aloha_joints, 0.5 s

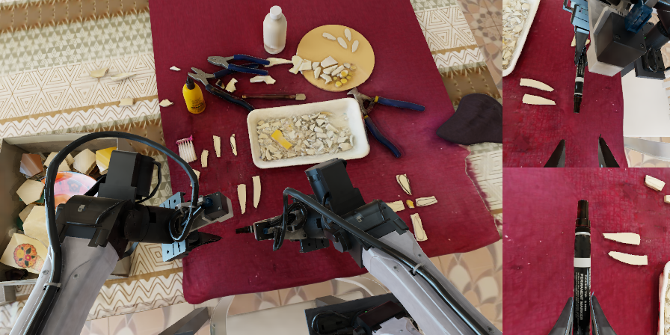R joints 14 74 41 -40 -24 -73, 229 -101 72, 17 47 -87, 98 -2 18, 16. L joints -17 87 64 -61 43 65, 235 41 147, -10 -67 -73, -99 -3 17, 29. Camera 153 -22 743, 30 -4 -95, -17 -98 -1
[-0.296, 1.514, 1.120, -1.059, 0.747, 1.140, 0.32, 0.244, 1.296, 0.717, -0.692, -0.421, -1.276, 0.17]

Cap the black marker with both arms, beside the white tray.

[-0.234, 1.296, 1.146, -1.110, 0.638, 1.059, 0.33, 0.157, 1.536, 0.726, -0.627, -0.507, -1.397, 0.00]
